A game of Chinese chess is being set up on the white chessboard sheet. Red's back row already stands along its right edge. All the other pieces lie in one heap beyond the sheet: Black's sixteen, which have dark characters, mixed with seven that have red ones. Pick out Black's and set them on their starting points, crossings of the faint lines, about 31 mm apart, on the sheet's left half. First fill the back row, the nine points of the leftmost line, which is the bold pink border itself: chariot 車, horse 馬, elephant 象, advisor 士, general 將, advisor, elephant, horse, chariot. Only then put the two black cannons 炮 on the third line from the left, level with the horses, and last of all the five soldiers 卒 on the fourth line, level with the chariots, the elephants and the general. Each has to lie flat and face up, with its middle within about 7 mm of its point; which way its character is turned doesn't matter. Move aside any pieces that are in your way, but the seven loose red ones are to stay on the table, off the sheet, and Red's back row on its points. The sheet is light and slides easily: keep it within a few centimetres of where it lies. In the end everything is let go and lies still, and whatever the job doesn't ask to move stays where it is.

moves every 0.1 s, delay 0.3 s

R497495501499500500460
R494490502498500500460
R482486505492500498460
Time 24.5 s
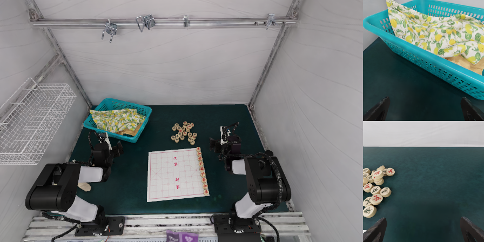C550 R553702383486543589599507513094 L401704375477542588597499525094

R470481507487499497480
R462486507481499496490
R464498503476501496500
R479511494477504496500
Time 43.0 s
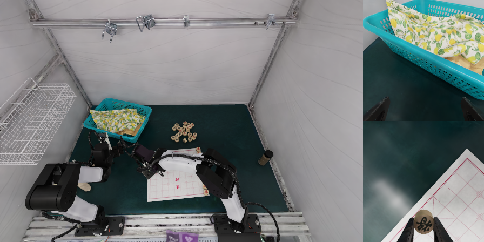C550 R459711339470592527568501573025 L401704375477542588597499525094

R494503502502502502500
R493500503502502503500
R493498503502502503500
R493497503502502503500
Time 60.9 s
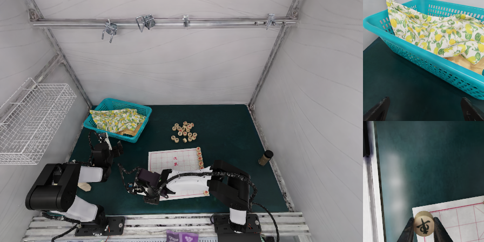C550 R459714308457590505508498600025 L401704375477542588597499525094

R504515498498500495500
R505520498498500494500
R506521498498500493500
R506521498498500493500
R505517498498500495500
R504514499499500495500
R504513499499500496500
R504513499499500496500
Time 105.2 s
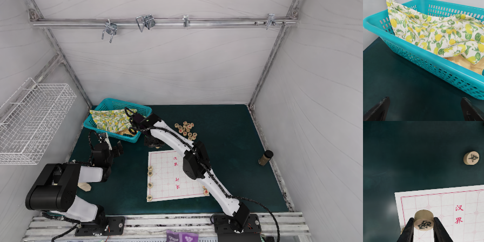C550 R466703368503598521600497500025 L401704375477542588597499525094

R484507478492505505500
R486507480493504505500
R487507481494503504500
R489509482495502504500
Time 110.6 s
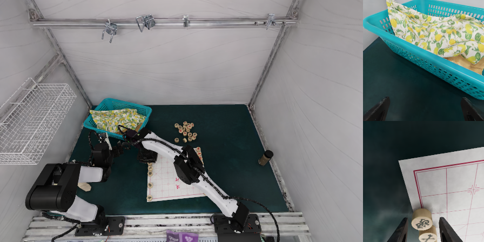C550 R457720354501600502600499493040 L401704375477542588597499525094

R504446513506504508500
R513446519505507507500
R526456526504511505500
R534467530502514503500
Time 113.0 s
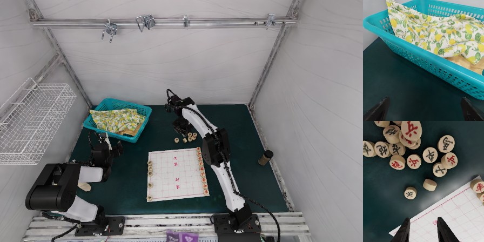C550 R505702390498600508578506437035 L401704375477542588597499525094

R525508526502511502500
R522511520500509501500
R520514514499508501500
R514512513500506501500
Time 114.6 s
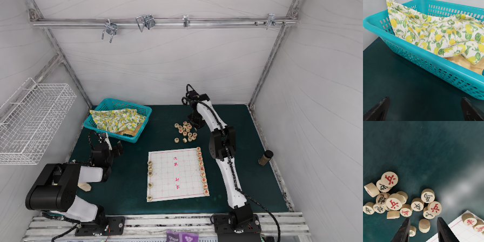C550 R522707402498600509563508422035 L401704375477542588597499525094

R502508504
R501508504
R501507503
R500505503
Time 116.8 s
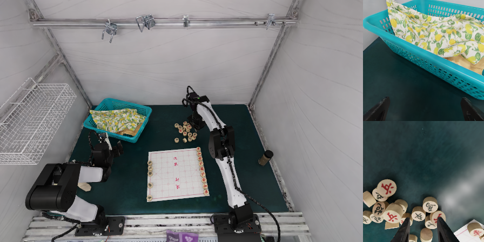C550 R523712404498600508562507422035 L401704375477542588597499525094

R502516494495500498500
R502515494495500499500
R502512494496500499500
R502510494496500499500
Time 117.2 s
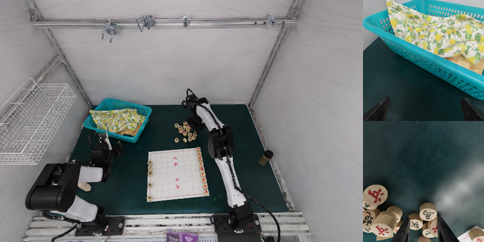C550 R523717403499600505562504422035 L401704375477542588597499525094

R502511494496500499500
R501511494496500499500
R501510494496500499500
R502509494497500499500
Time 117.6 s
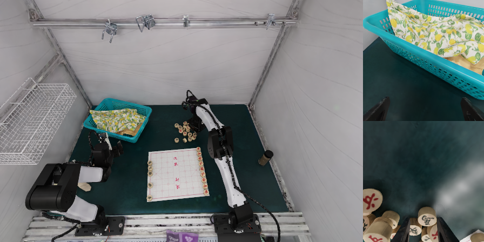C550 R523718403500600503562503422035 L401704375477542588597499525094

R501507495497500499500
R501506495497500499500
R501504496
R501504496
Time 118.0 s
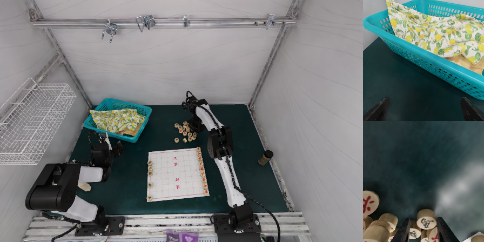C550 R523720403500600502562502422035 L401704375477542588597499525094

R501504496
R501502497
hold
hold
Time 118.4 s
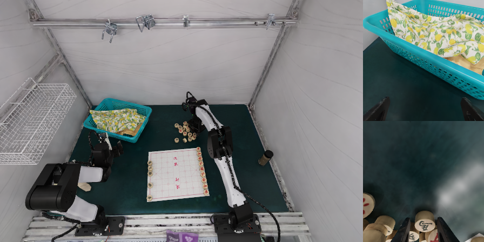C550 R523721402500600501562501422035 L401704375477542588597499525094

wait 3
R500500500500500500485
R500500500500500500485
R500500500500500500492
R500500500500500500495
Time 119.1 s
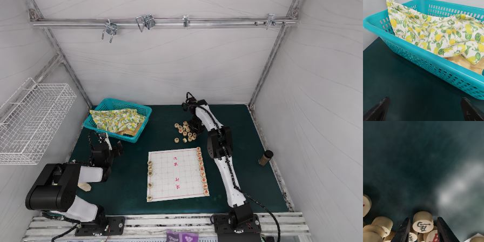C550 R523721402500600500562500422031 L401704375477542588597499525094

R500500500500500500495
R500500500500500500495
R499491502502500500505
R498481504504500501500
R498463507508500502500
R496446510513500504500
R495439508514500504500
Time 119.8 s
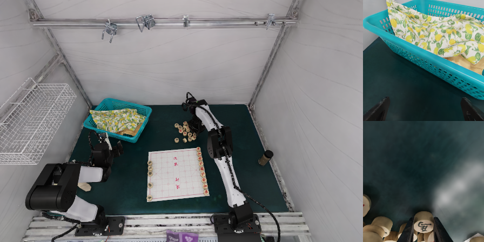C550 R523721402501600500562500422025 L401704375477542588597499525094

R493435506514499504500
R485447495511497503500
R478463482507496502500
R472475471504494501500
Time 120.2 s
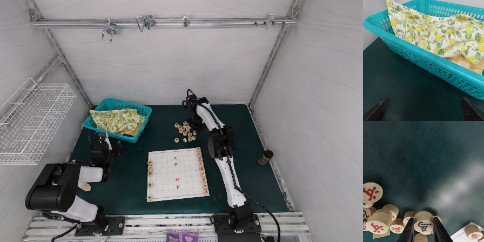C550 R523713402499600505562504422025 L401704375477542588597499525094

R466477470506492502500
R465476474508492503500
R475476487509495504500
R476476489509496504500
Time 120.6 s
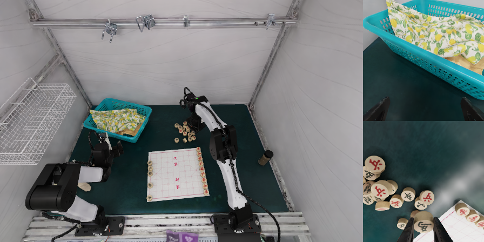C550 R519707394499600504565504424025 L401704375477542588597499525094

R474480484508495504500
R471482475507494503500
R474481481507495504500
R472480482508494504500
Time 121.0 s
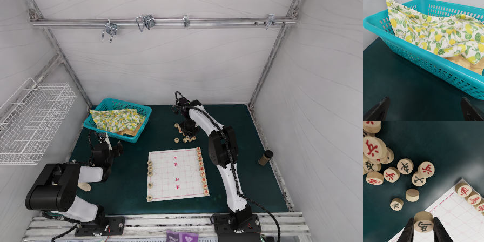C550 R511705385498600505570505429025 L401704375477542588597499525094

R473481481508495504500
R471483474506494504500
R475483481506495504500
R473483480506495504500
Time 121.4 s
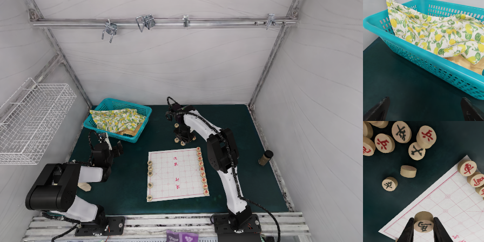C550 R504705376498600504575504434025 L401704375477542588597499525094

R474485478506495504500
R472486471505494504500
R476485478506495504500
R474485479506495505500
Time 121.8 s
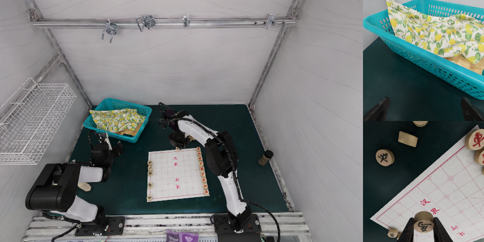C550 R496705367498600504579504439025 L401704375477542588597499525094

R474486478506495505500
R471487472505494505500
R476486478505495505500
R474487477505495505500
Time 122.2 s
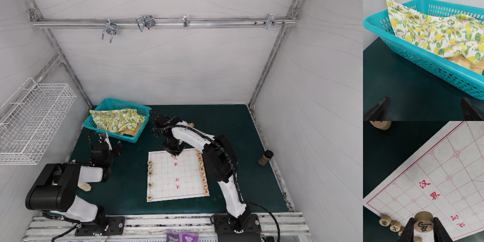C550 R490705357497600503583504444025 L401704375477542588597499525094

R474488476504495505500
R472489471504495505500
R476489477504495505500
R475490475504495505500
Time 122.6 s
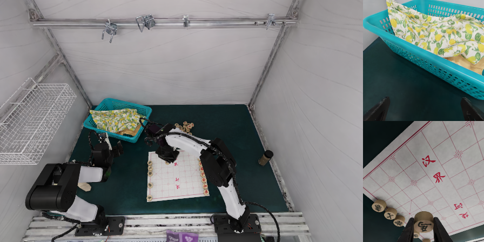C550 R483706348497600503586504450025 L401704375477542588597499525094

R474490475504495505500
R472492470503495505500
R476492476503495505500
R476496476502495505500
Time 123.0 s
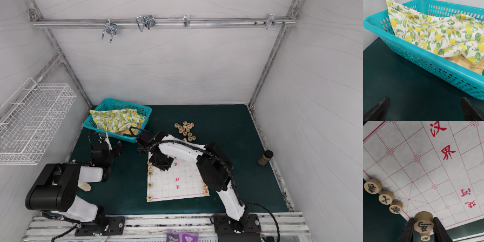C550 R476707339497600502589504455025 L401704375477542588597499525094

R476499475502496504500
R475501473502495504500
R478502477501496503500
R480506481501497503500
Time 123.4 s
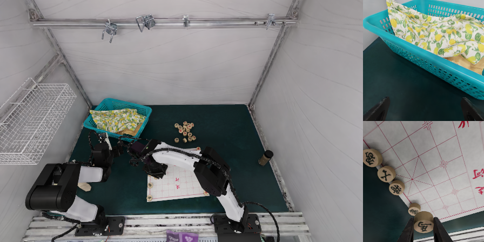C550 R469707329495600503592505461025 L401704375477542588597499525094

R483507486501498503500
R483506488501498504500
R484504489501498504500
R487504490501498503500
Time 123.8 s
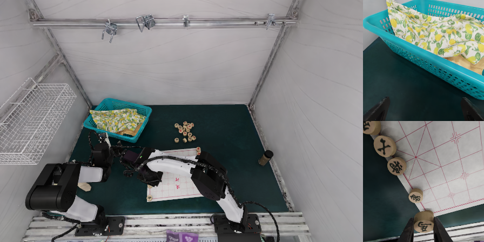C550 R464709321495600502594505466025 L401704375477542588597499525094

R490506494
R493507496501500501500
R494509497500500500500
R495510496
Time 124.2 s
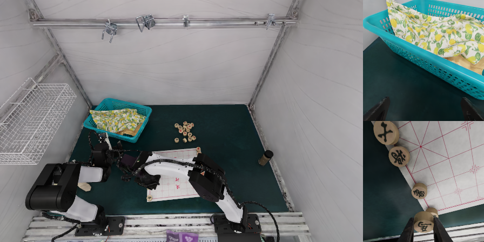C550 R462710319494600502594506467025 L401704375477542588597499525094

R495510496
R494506497501499501500
R494504497
R495502497
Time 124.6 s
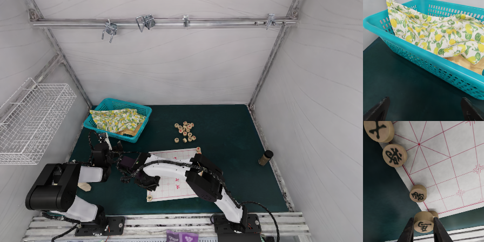C550 R461713318496600501594504466025 L401704375477542588597499525094

R495501498
R494500498
R494500499
R495500499
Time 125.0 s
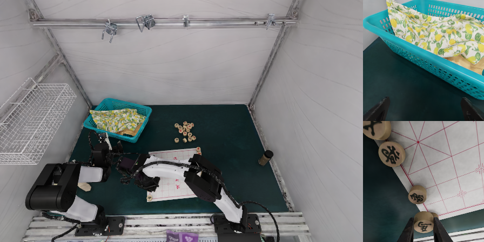C550 R461714318496600501594504466025 L401704375477542588597499525094

R497500500
hold
hold
hold
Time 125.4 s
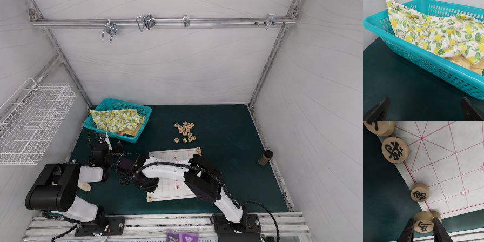C550 R460714317495600502594505467025 L401704375477542588597499525094

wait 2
R503505500500500498500
R504511499499500497500
R506516499499500495500
R506518498498500495500
R505515499499500496500
